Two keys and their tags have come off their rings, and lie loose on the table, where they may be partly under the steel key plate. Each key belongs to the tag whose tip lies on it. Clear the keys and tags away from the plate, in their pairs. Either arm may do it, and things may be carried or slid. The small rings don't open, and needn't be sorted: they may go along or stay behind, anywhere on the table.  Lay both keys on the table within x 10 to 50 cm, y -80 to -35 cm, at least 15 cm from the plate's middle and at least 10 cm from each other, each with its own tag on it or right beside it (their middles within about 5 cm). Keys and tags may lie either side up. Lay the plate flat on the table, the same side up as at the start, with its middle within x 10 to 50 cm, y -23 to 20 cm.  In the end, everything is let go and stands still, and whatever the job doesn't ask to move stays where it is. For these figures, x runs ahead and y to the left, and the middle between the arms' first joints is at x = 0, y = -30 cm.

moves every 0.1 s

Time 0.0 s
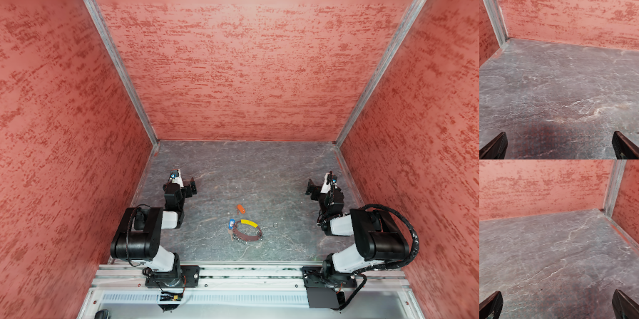C551 R601698376514525596599504484093 L435701381490535593599496513093

R497499499495498499462 L508499496498505503460
R495498497491496498462 L516497492495510506460
R493496497488494496480 L525497486493515510471
R491494498487492496500 L532497482491519513492
R489500498484491495500 L536504480488522515500
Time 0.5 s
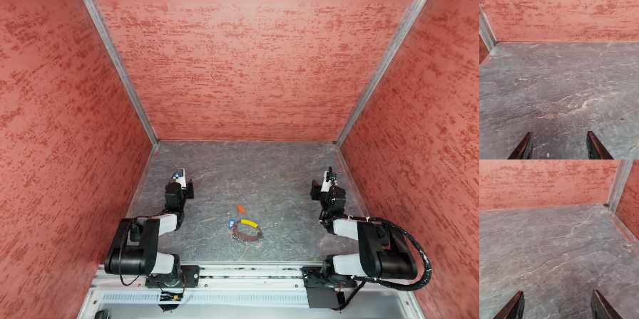C551 R599696375511534594599500489056 L441698378498538593600504500047

R489507495482491496500 L536511477486523516500
R489508493481491495500 L536513477486523517500
R489507493482491496500 L536511478486523517500
R488504493482491495500 L536508480487523516500
R487503493483491496500 L535504481488523516500
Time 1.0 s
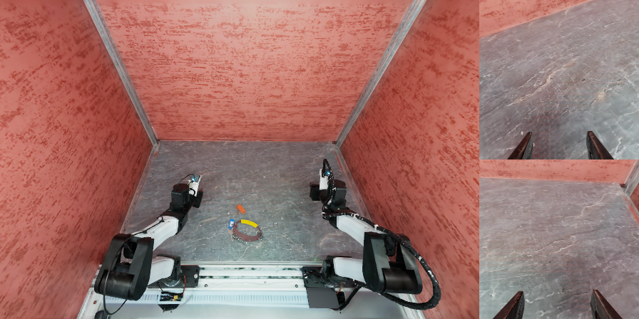C551 R596698373504553585600494498056 L455702369514554583594520471047

R487502492483491496500 L534503481489523516500
R488502491483491496500 L534504480489523516500
R488501491484491496500 L533504479489523516500
R488500491484491496500 L532504479489522515500
R488502491483491496500 L532503479489522515500
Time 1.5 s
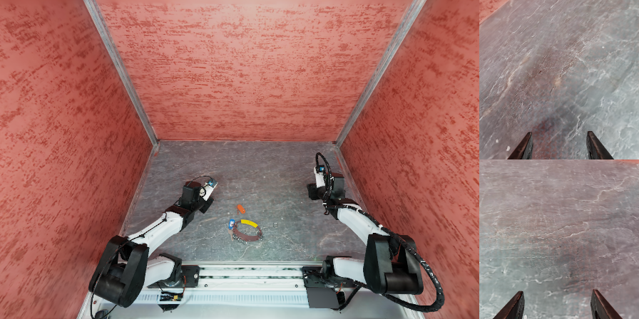C551 R592699372500567574599490509056 L469704361526567569577530443047

R489504491483490496500 L531504479489522515500
R489507490482490496500 L531506478488522516500
R489508488481491496500 L529509477488521517500
R488506488481491496500 L528510477488521517500
R488505488482491496500 L526510478488520517500
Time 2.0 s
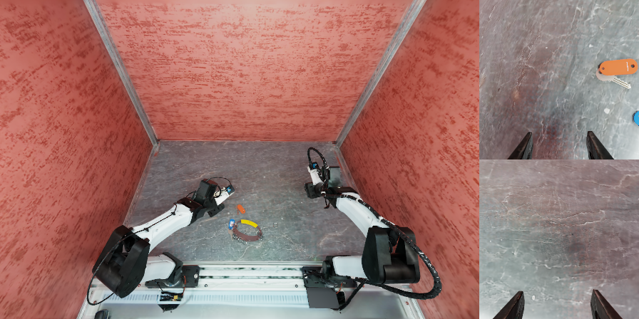C551 R588699370496581558597489523056 L484705353530581550548532418047

R489505487482491496500 L525509478488520517500
R490506486481491496500 L525509478488520517500
R491506486481491496500 L525509477488521517500
R491505486481491495500 L524510477488521518500
R491506485481491495500 L523510476488521518500
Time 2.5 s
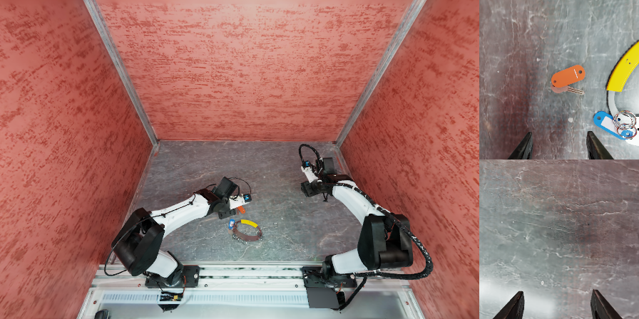C551 R584701369495590543594490534056 L496708346527591532521527406047

R491506484480492495500 L522510476488521518500
R493506484480492495500 L521511475488520518500
R494505483480492495500 L520511475488520518500
R495505482481492494500 L518512475488520518500
R495504482482493495500 L514512476489519517500
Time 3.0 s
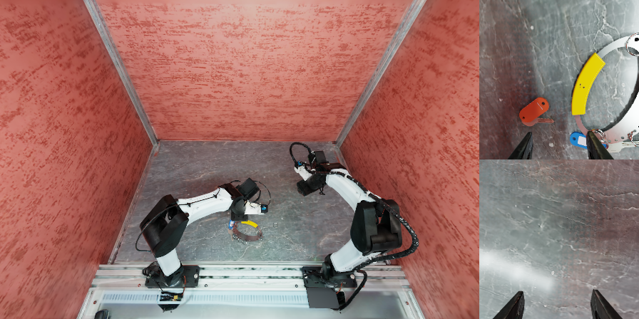C551 R581702367495597525589493544056 L508711339517597516492517402047

R497504482484494495500 L507510480490515515500
R498504483485495495500 L502510481491513514500
R499503484486495496500 L500508484492511512500
R499503485487495496500 L501508485492510511500
R499502486488496496500 L500507486493509510500
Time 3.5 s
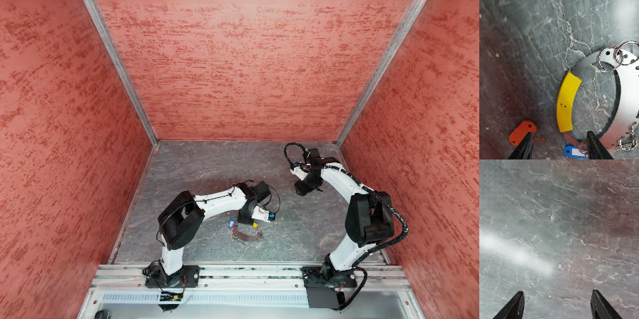C551 R579703366497599514587496550056 L513714335508599508476509403047

R500501487489496497500 L497505488494507508500
R500502487489496497500 L495506489494506508500
R500503487489496497500 L494508490494506508500
R499504486489496496500 L496510490494506508500
R499504486489496496500 L496510489494506508500
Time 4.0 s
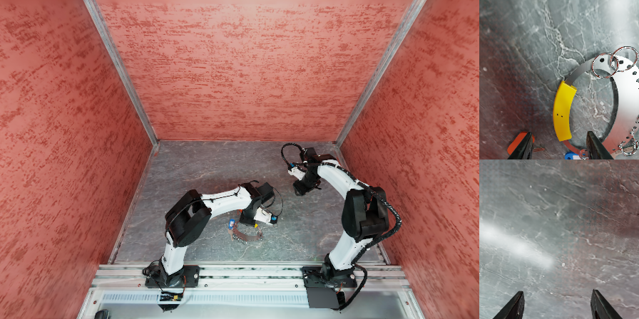C551 R577704365499600507585497553056 L515716334504600504470505405047

R500502487490497497500 L495507490495505507500
R502500488492498497500 L494504492496503505500
R503499488493499498500 L493502492496502505500
R503499488494499498500 L493501492496502505500
R502499489494499498500 L493501493496502505500
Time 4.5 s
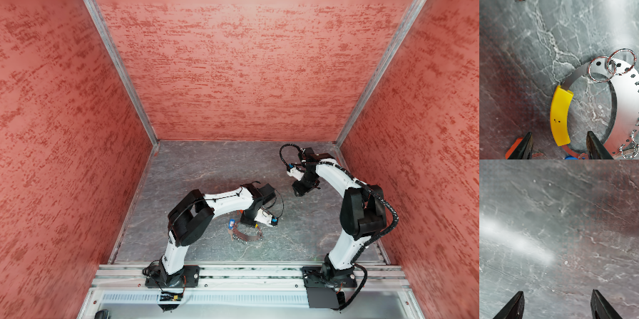C551 R577705364500600503584499554056 L515717334502600503468504405047

R502500490495499498500 L493502493496502504500
R502500493496499499500 L494502493497501504500
R501501495497500499500 L495502494497501503500
R501501497 L497501496
L499501498
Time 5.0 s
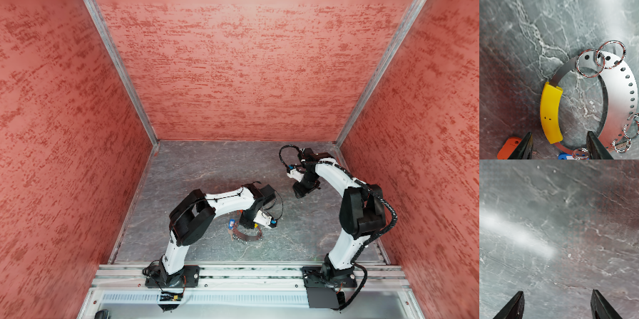C551 R577705362501600499583500555056 L513718332498600500466500406047

hold
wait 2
L503504503500499499500
L505508505
L505508505
L506509506501498498500
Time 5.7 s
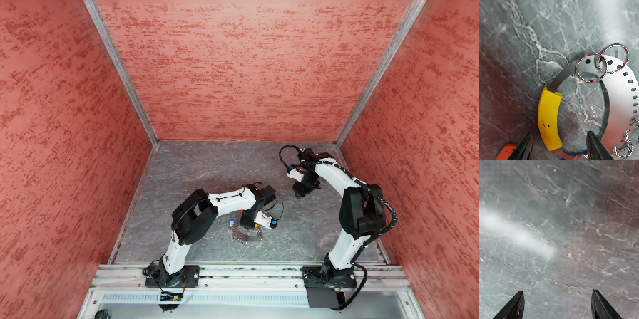C551 R578705362501600499583500555056 L513720332497600499466498406047

L507508507502498498500
L507508508502497497500
L506507507502497498500
L505506506502498498500
L504507505501498498500
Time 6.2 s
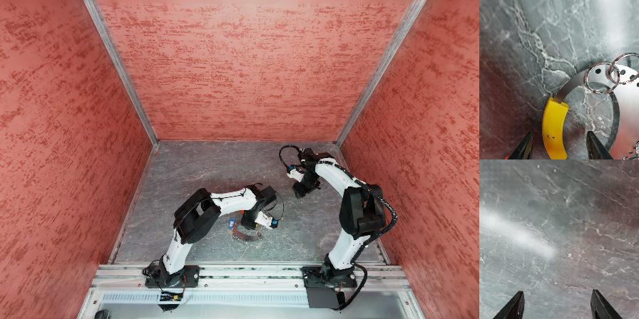C551 R578705362501600499583500555056 L515722333498600499466499406047

L503509504501498498500
L502510504
L501508503
L500507502
L499506501
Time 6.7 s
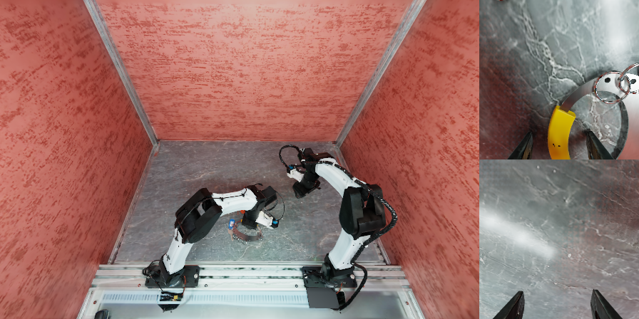C551 R577705362501600499583500555056 L516723334499600500466500406047

L498506500
L498505500
L498505500
L497505500
L498504500
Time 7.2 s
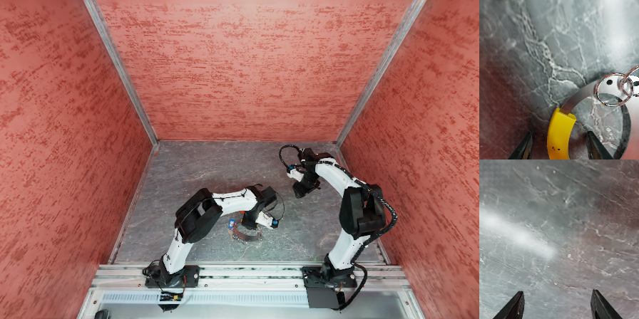C551 R577705362501600499584500555056 L516724334500600500467500406047

L498503500
L497502500
L497502500
L497503500
L497503500
L497502500
L497502500
L497502500
L497502500
L497501500500499501460
L497501500500499501460
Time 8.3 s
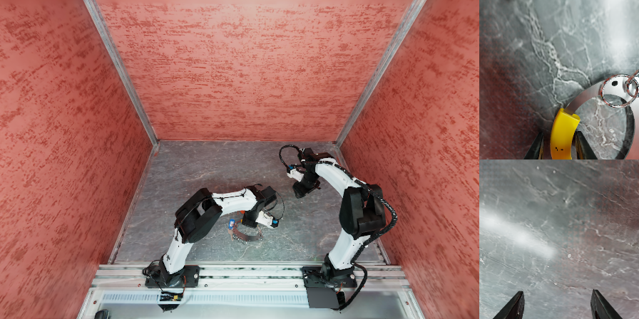C551 R577705362501600499584500555056 L516724334501600501468501405023

L497500498499500501473
L497501498499500501482
L497492498499500501482
L497483498499500501482
L487476499
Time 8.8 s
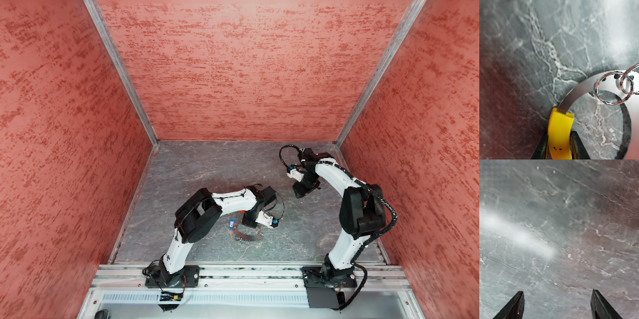C551 R577705362501600499584500555056 L516724334500600500468500405019

L476469501
R493501498 L466467504
R486501497 L460467506
R483502496 L465472505502503498490
R479502496 L465478505502504498490
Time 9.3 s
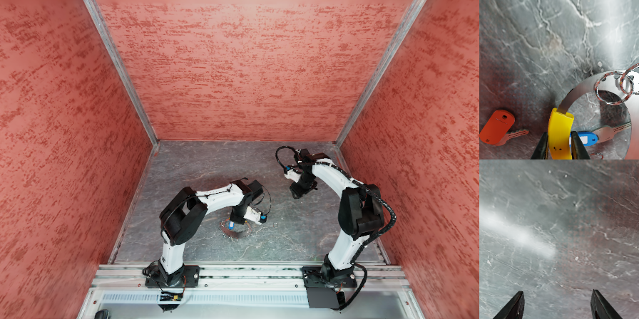C551 R574705361501600499583499556056 L501718335498600498472497404019

R477503496 L464481505502505498490
R473503496 L460482507503504498490
R480503497 L474482508504504497490
R478504497 L476483509504505497490
R473506496 L473486509504506497490
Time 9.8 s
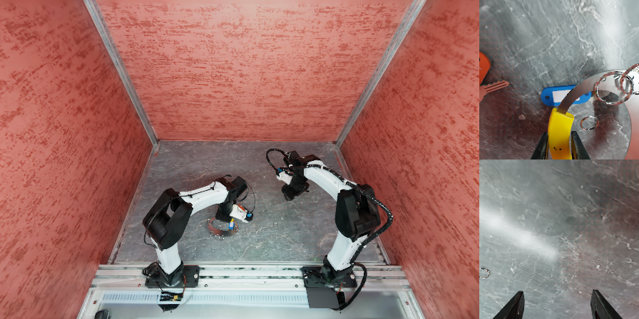C551 R564705359501600500583499556056 L487717336497600496472496404019

R466507495 L464487509504505497490
R472507497 L473486510504504497490
R470506498 L475486511505505497490
R466505499501503501500 L473488511505506497490
R457505499501502501500 L464489509504506498490
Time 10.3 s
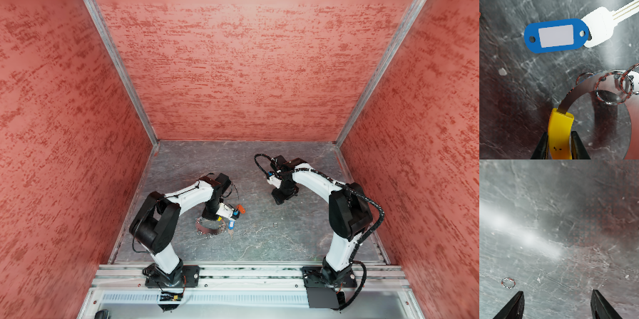C551 R552708355502600498582499557056 L472717338498600496473495404019

R464503501 L472488510504505498490
R464503502502503502500 L473489510505506498490
R463504501501504502500 L470491510505506498490
R458505500501503502500 L464492509504506499490
R453507498 L460492512505506499490
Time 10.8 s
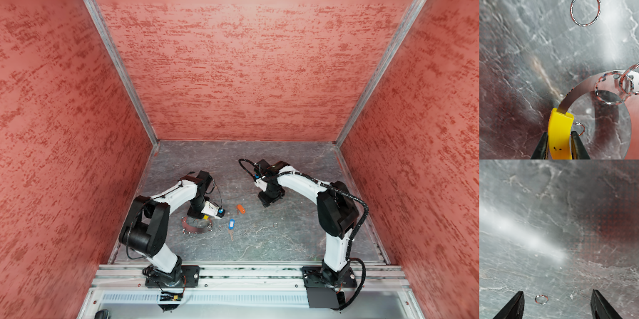C551 R535711353502600498582499558056 L456717341499600496474496404019

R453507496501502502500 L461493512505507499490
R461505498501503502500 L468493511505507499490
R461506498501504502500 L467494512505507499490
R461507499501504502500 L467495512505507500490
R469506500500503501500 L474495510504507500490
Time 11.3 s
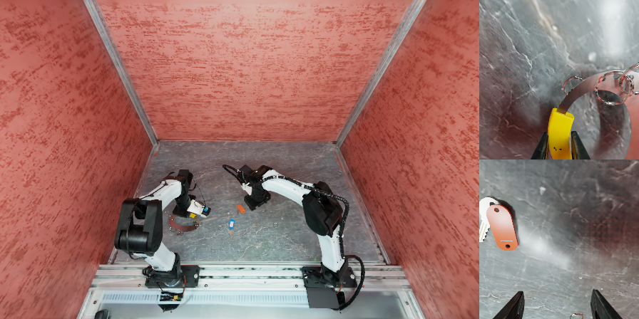C551 R522714351502600499582499557056 L442719343500600497474497404019

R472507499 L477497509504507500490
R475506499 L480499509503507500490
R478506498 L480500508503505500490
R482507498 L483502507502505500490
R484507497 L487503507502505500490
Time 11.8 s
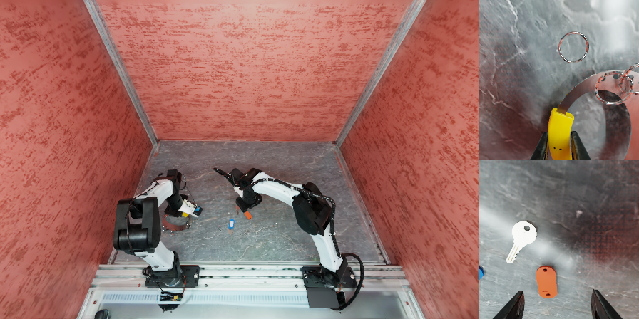C551 R514717350502600500583499556056 L434720344501600498472498404019

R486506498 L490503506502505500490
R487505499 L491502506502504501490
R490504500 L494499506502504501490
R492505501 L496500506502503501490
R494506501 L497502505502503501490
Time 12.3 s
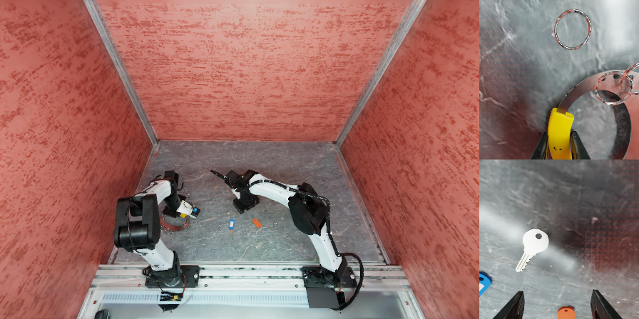C551 R511719349502600499583499555056 L432723345501600498470499405019

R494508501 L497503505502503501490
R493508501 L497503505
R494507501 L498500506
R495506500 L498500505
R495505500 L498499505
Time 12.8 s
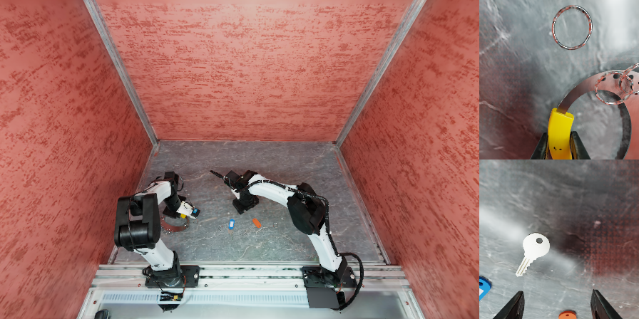C551 R511720350502600500583499555056 L431724344501600498470499405019

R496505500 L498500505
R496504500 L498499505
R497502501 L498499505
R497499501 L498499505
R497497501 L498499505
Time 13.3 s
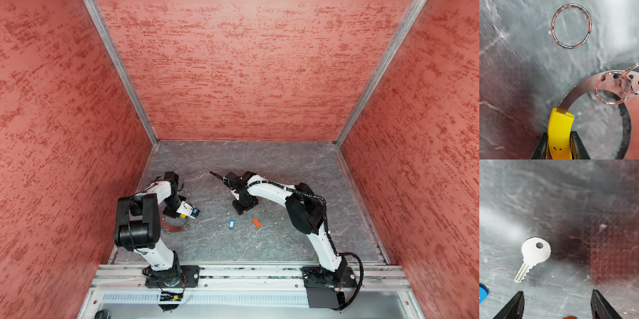C551 R510721349502600499583499555056 L431724345501600499468499405019

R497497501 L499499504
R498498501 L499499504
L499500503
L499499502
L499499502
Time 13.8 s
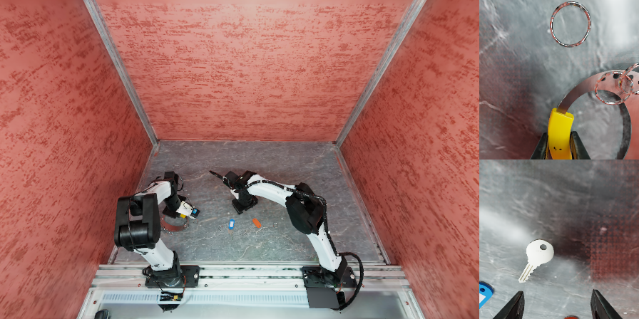C551 R510721350501600499583499555056 L431724345500600499467499406019

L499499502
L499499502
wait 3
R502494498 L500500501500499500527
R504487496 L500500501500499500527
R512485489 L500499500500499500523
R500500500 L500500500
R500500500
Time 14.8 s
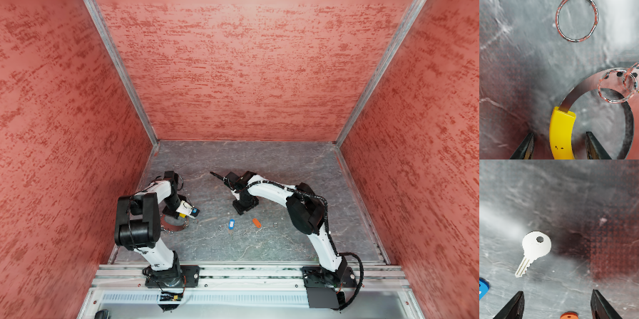C551 R511721349502600498583499555056 L431724346500600500467500405044

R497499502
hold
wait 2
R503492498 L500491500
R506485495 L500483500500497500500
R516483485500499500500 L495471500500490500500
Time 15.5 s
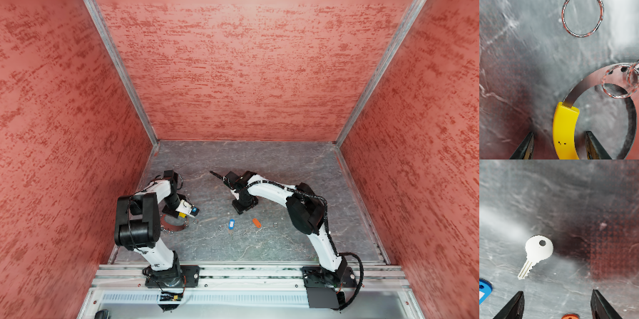C551 R511720349502600498583499555056 L430723347500600501469501405045

R525481476 L490462497499483500500
R530481471500498501500 L481458493498477500500
R526483474502497503500 L476457489498475499500
R520490480503497503500 L473461487497474499500
R516496484502498503500 L475466486496476499500
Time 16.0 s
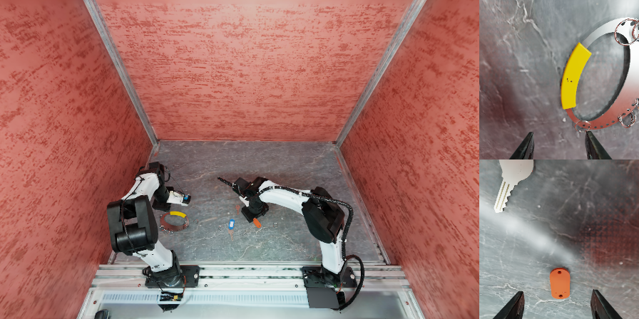C551 R521717338504600497583499556056 L420711349499600502497502400045

R509497491502498503500 L484473487496482499500
R505499495502498503500 L488478487497486499500
R502499498503498503500 L490482487497488499500
R502499498502498502500 L489482489497488499500
R502498499502498502500 L491483492498490499500
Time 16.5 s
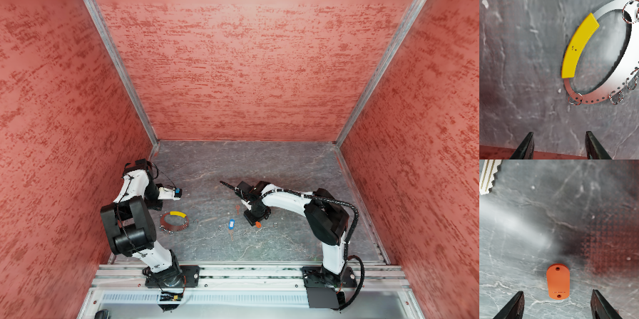C551 R523720336503600497582499557056 L413704348499600502516502401045

R502496499502498502500 L494485492498492499500
R503496499 L496489491497493499500
R503495499 L497491491497494499500
R502494499 L497491493497494499500
R502494499 L496490493497495499500
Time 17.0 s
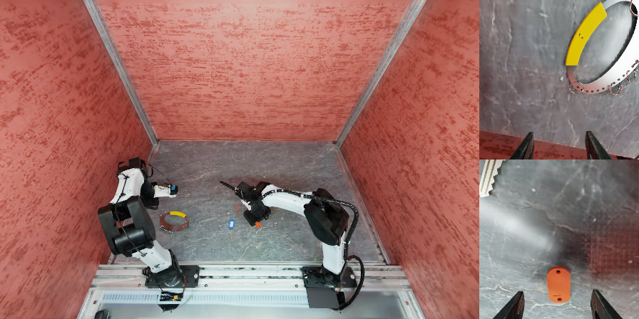C551 R523720336502600498582499557056 L409702348499600502524502403045

R503493499 L497490493497495499500
R503494499 L499492493498497499500
R502495499 L502494493498498499500
R501498500 L504495493
L504495493
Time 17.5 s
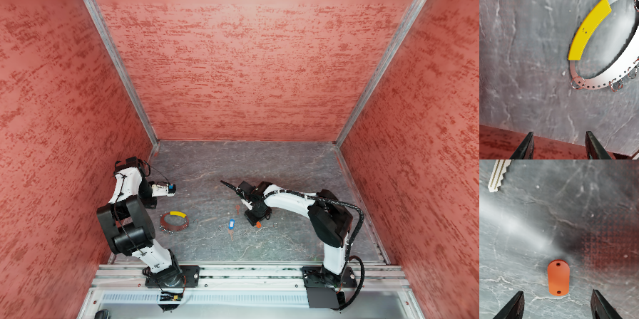C551 R523718336501600499581500558056 L408701348499600501527502404045

L504495493
L504495493
L504495494
L503495497
L502495499
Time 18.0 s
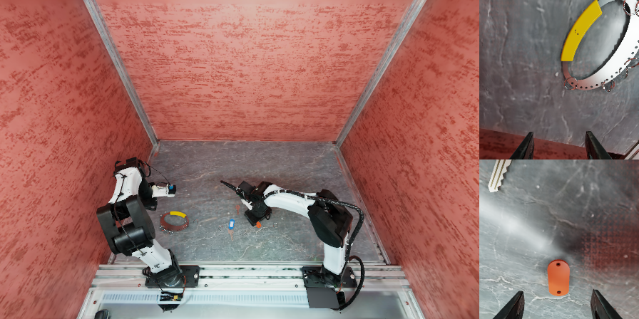C551 R523718336501600499581500558056 L409701346500600498528498404045

L501495500
L501496501
L500497501
L500498501
hold
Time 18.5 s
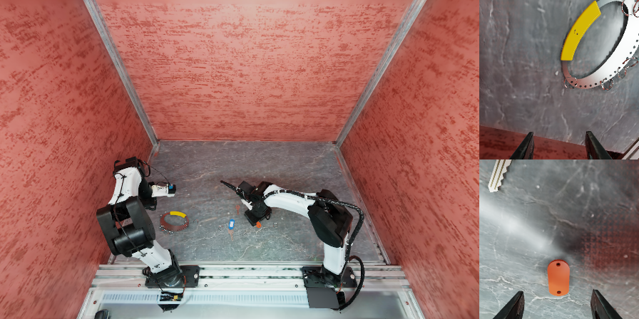C551 R523718336501600499581500558056 L409700346500600499528499404045

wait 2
R502504498500500500495
R503507497500500500495
R503510497500500499495
R502509498500500500495
R499508500501500501495
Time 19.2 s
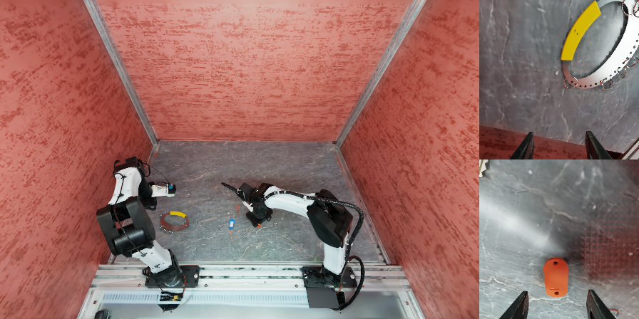C551 R525721335502600498581499558047 L409700346500600499528499404045

R500510499501500501495
R500508499501500501495
R498508500501500501495
R497507501501500502495
R497508501501500502495
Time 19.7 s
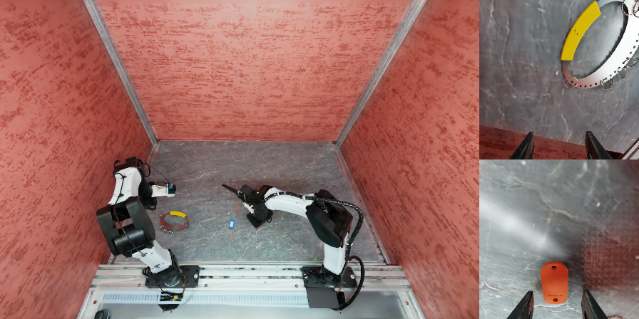C551 R526723334502600498581499558038 L409700346500600499528499404045

R498510501500500501495
R498508501500500501495
R497506502501500501495
R498506501500500500495
R499506500500500500495
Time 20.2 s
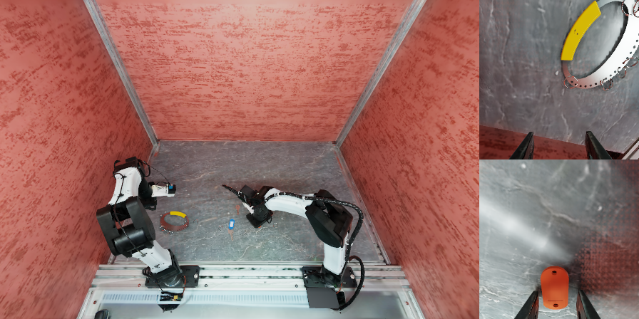C551 R525723334501600499581500558030 L409700346500600499528499404045

R499506500500500500495
R499506500500500500495
R500505500500500499495
R500504500500500499495
R500503499500500499495
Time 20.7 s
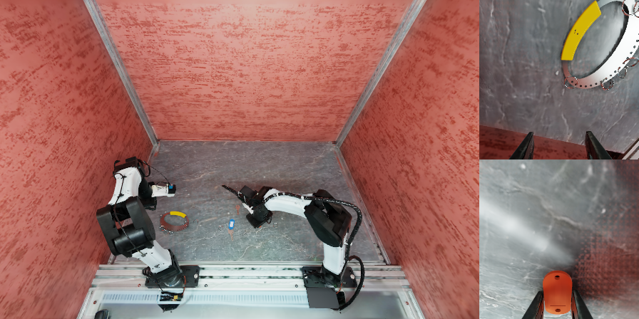C551 R525724334501600499581500559022 L409700346500600499528499404045

R500502499499500500495
R500502500499501500495
R501502500500501500495
R501501500500501499495
R501501500500500499508
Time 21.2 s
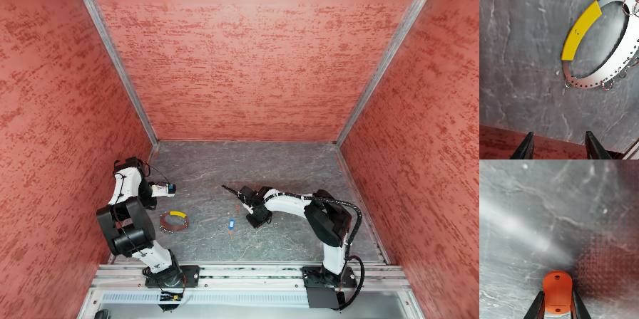C551 R525724334501600499581500559021 L409700346500600499528500404045

hold
hold
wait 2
R501493500499502500505
R500485500500504500500
R508479495500511500500
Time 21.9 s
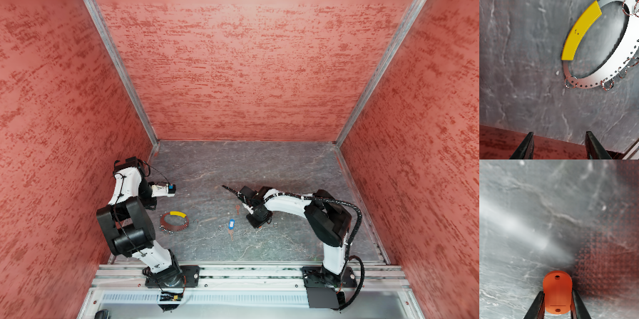C551 R525724334502600498582500557021 L409700346500600499528500404045

R514474490500517500500
R520474486501523501500
R526475482502525502500
R528481480502527502500
R528486481502527502500
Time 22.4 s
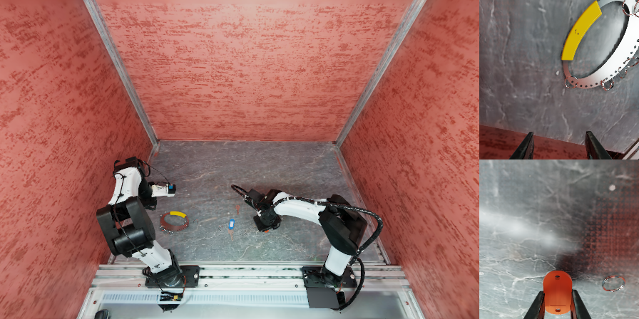C551 R534720327503600497594498535021 L409700346500600499528500404045

R518489489502521502500
R514491492503519503500
R511493495503518503500
R513494494503517503500
R509495497503515504500
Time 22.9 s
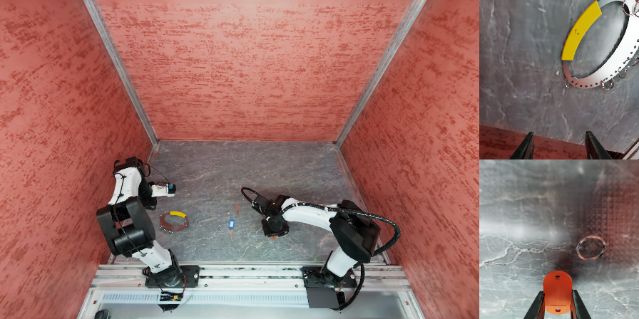C551 R541721321505600495599496514021 L409700346500600500528500404045

R506496499504513504500
R504496500504512504500
R502496501504511504500
R500497503504509504500
R499498503504507504500
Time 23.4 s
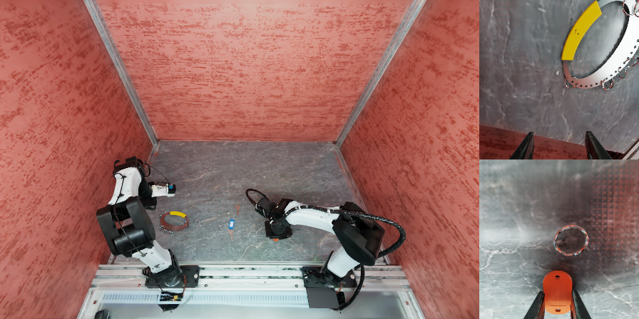C551 R544724319504600495600496502021 L409700346500600500528500404045

R499498503504505504500
R498496504503504504500
R498495504503503504500
R498495504503502503500
R499495504503501503500
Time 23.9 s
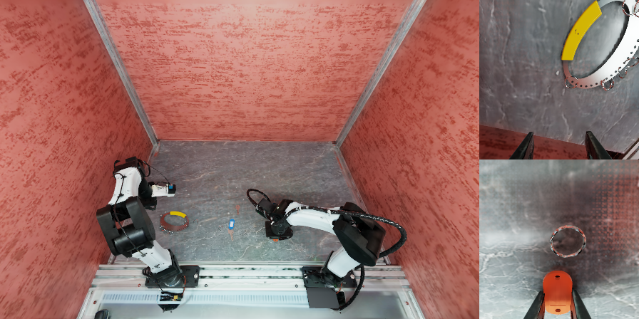C551 R544724319503600496600497499021 L409700346500600500528500404045

R499495504503501503500
R498495504503501503500
R498495504502501503500
R499495503
R500496502
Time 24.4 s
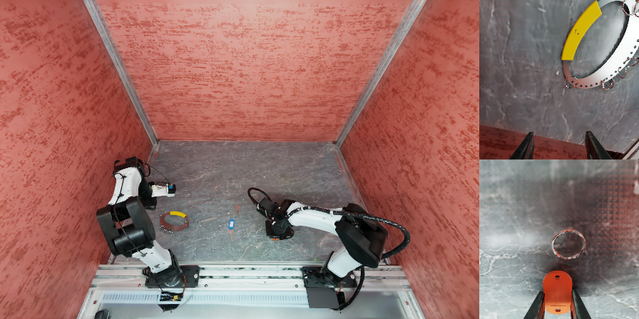C551 R543724320501600498600499498021 L409700346500600500528500404045

R500497500
hold
hold
hold
R500499499500500499522
